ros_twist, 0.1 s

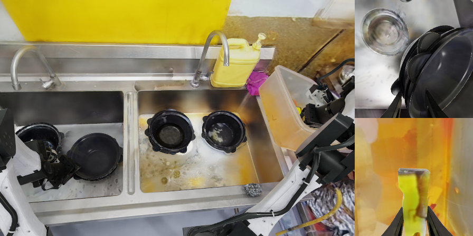R 341 -564 351, 24 11 -96, -16 -97 -15, 32. L 307 252 111, 35 -34 -87, 59 -64 49, 34. Camera -17 -1 1000, 51 -16 -84, -11 -99 12

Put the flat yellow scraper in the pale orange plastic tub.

right_twist: {linear: {x: -0.003, y: 0.002, z: -0.005}, angular: {x: 0.00, y: 0.00, z: 0.00}}
right_gripper: {position: 0.000}
left_twist: {linear: {x: 0.000, y: 0.000, z: 0.000}, angular: {x: -0.01, y: -0.01, z: 0.03}}
left_gripper: {position: 0.035}
